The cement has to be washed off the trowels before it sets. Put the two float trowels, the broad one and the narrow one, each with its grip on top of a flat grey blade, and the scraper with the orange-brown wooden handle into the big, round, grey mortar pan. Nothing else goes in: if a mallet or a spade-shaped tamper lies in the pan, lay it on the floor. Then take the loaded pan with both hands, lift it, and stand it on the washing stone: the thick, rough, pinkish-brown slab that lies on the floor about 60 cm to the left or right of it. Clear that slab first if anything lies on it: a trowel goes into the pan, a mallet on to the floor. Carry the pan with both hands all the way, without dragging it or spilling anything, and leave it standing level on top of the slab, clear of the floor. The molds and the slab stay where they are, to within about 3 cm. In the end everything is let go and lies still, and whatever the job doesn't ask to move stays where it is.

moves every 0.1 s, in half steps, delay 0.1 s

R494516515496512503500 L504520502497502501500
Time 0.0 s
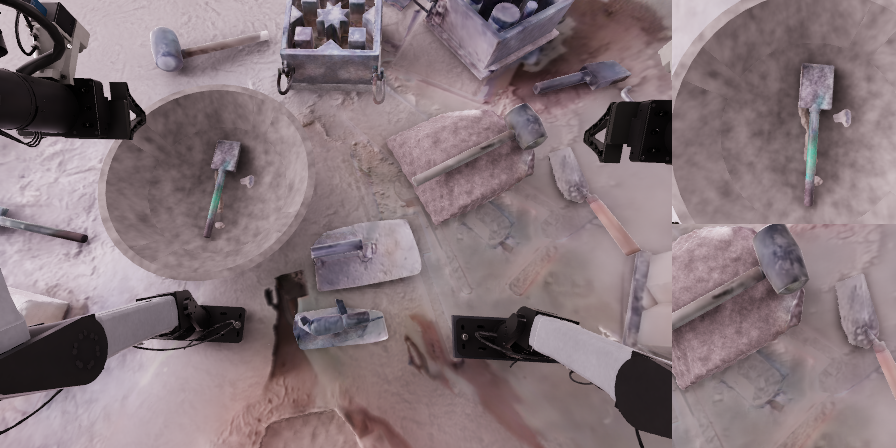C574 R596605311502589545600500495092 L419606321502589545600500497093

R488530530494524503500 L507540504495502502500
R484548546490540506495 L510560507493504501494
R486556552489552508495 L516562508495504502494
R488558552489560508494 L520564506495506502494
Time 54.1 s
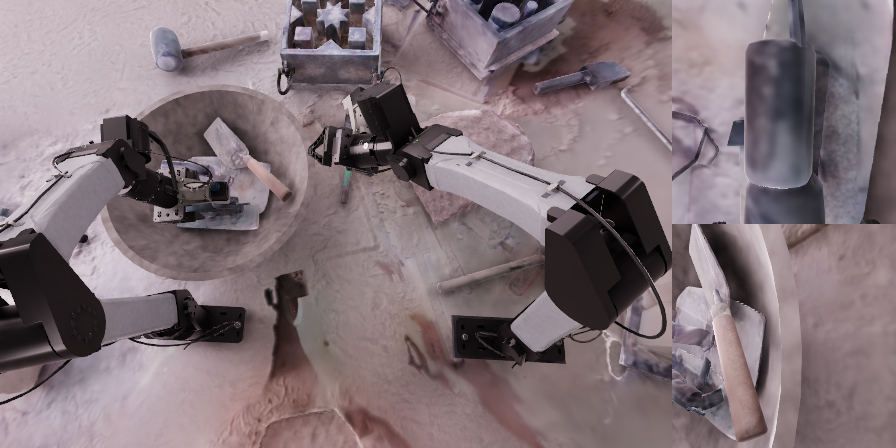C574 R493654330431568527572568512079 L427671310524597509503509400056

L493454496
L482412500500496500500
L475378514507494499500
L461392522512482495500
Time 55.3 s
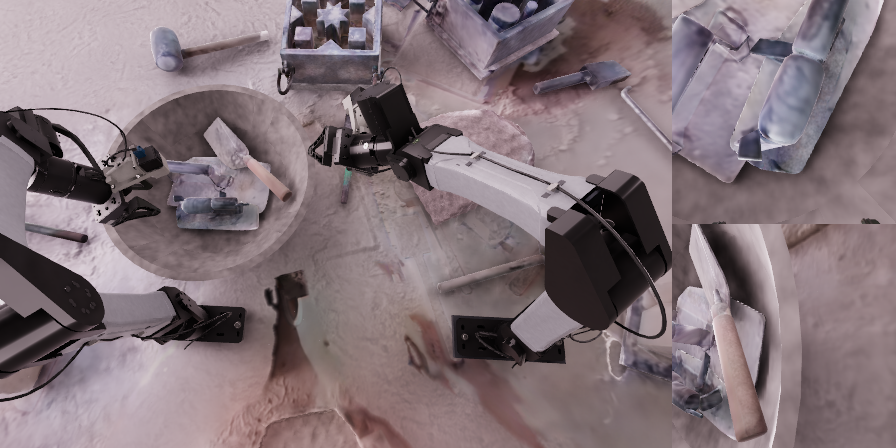C574 R493654330431568527572568512079 L410652306540591512546491412056

L457478509493454478500
L457480509493454478500
L457480509493454478500
L455480508493454478500
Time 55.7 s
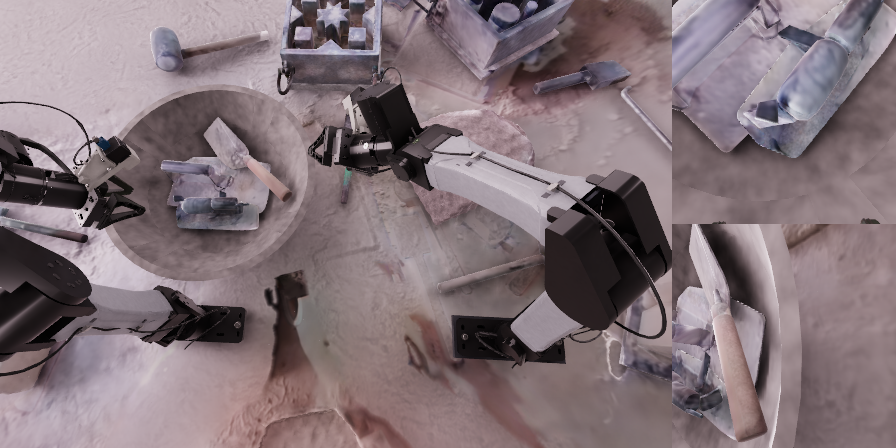C574 R493654330431568527572568512079 L403651305547587518565480427056

L454480510493454478500
L454482510491454479505
L454484510491454479505
L454486510491454479505
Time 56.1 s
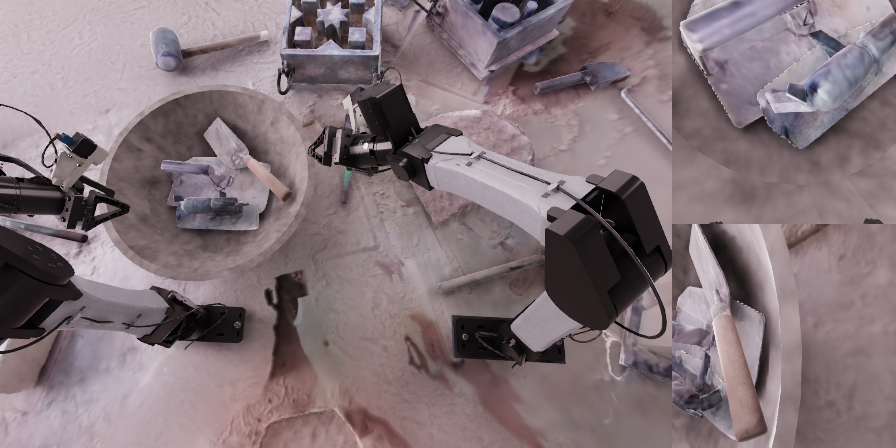C574 R493654330431568527572568512079 L395650305551582525577468445060

L453486507491454479500
L452488509492454477500
L452488509492452477500
L452490509490452476506
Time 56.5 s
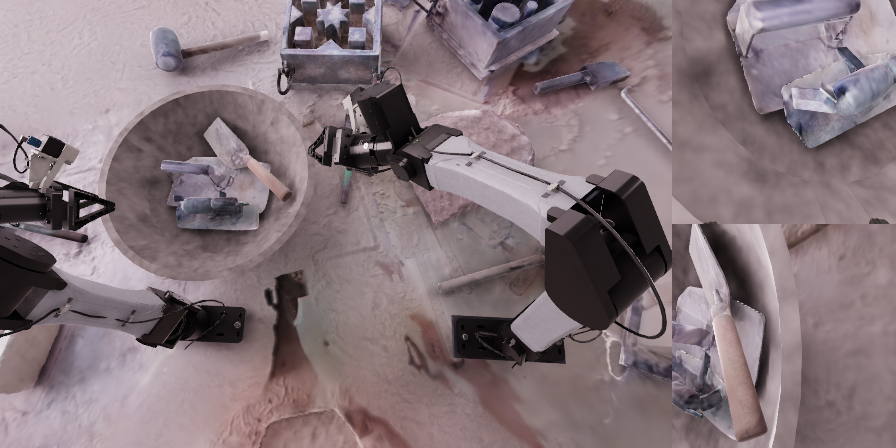C574 R493654330431568527572568512079 L388651304554578533584456467062

L452490509489452478506
L451492510489452478507
L454494510489454478505
L465492511492466485500
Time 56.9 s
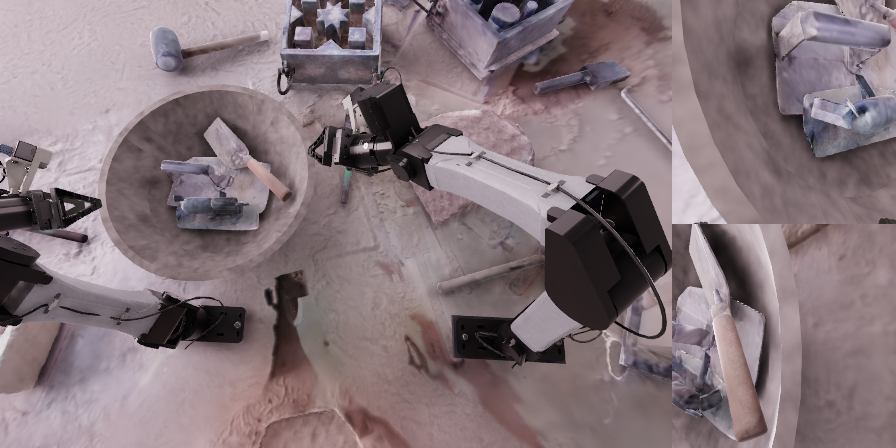C574 R493654330431568527572568512079 L381652304554573542582444493072

L468492510494470486505
L467492512495472488505
L466494509497474489500
L468494508496476491500
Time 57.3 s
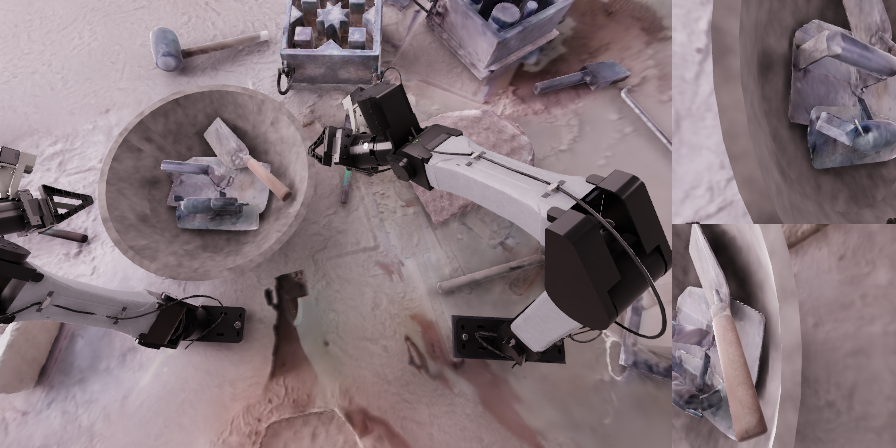C574 R493654330431568527572568512079 L378652304553571546579438504076

L476492510498484495500
L476492510497484496500
L474494511497484496500
L470494509498482495500
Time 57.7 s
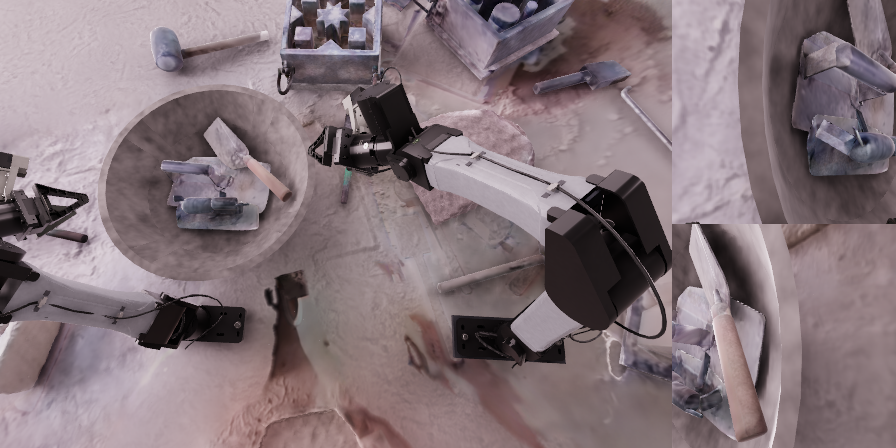C574 R493654330431568527572568512079 L376652305553570548575435512076

L473494508498484495500
L480494508499488497500
L484492509500492500500
L486490509
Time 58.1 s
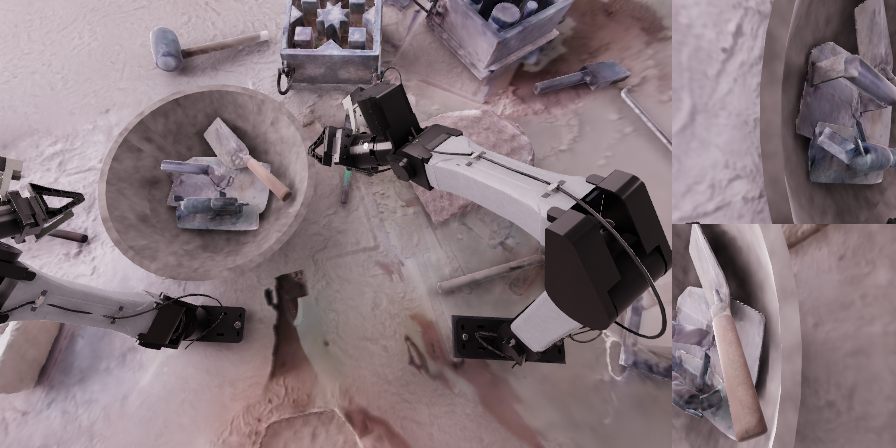C574 R493654330431568527572568512079 L374653305552569550572433517076

L487490507
L487492507
L490494506
L494496503
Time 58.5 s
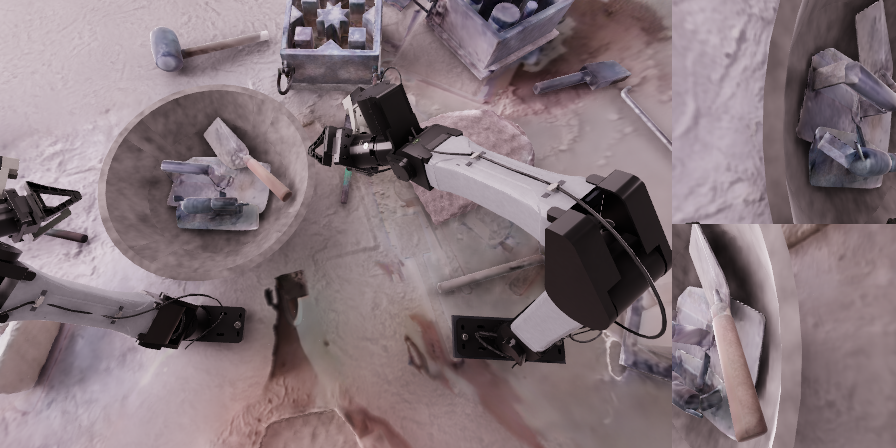C574 R493654330431568527572568512079 L373652305551569551573434518076

L496498503
hold
hold
hold
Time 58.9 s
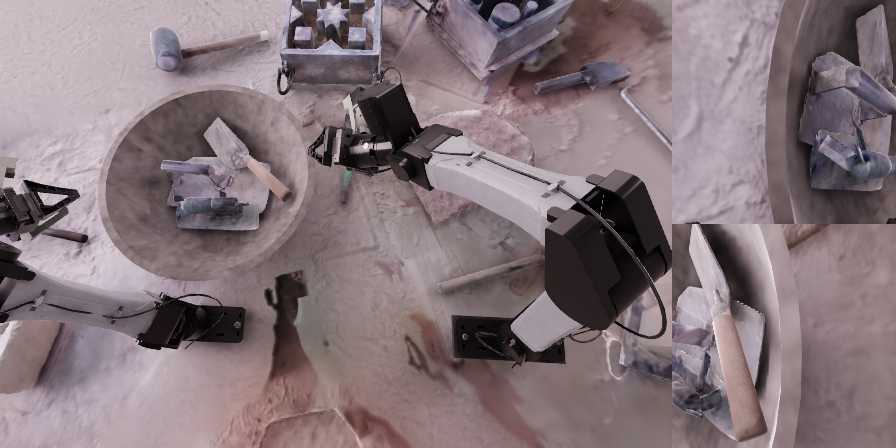C574 R493654330431568527572568512079 L372652306550569552573434518076

R489514508 L505516507
R480528516499502502500 L510530515
R468546526498502504500 L524546524
R460568528 L543558525496502491500
R466560521494502499500 L546546520495504488500
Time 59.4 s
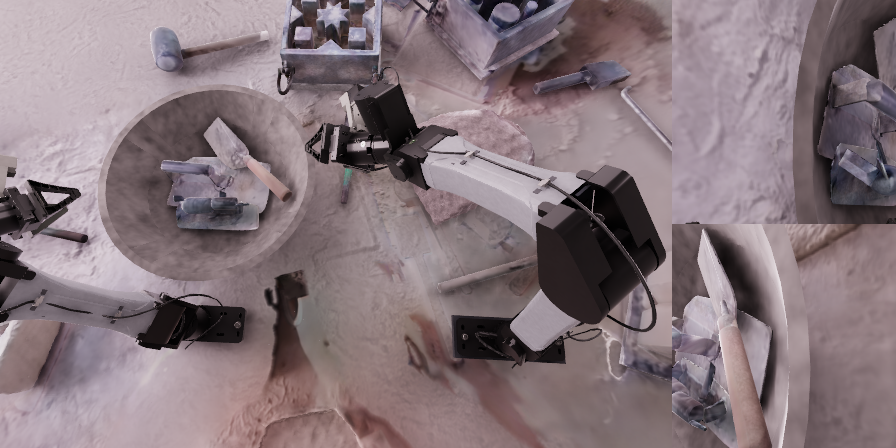C574 R490657333430566528571570513079 L371657309546571554576437517076

R464546517 L545538517495502488500
R461534518 L541534517496500491500
R460536520 L545534517496502491500
R467540514 L543528514497502489500
